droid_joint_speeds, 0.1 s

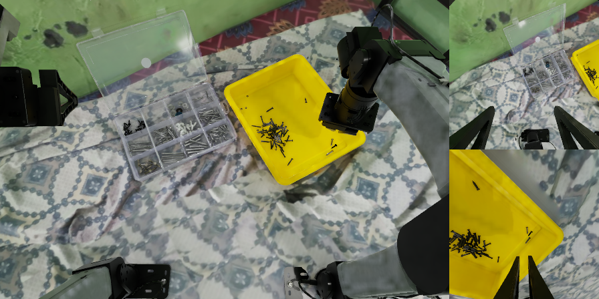R joints 0 104 84 -68 10 21, 343 -258 106, 5 -18 -98, -36 -92 15, 14. L joints 13 79 103 -86 6 11, 280 279 317, 49 1 -87, 2 -100 0, 92. Camera 93 1 622, 35 1 -94, 2 -100 -1

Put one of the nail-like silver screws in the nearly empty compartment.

[-0.01, 0.08, -0.10, 0.12, 0.01, 0.04, 0.85, 0.00, 0.00, 0.00, 0.00, 0.00, 0.00, 0.00]
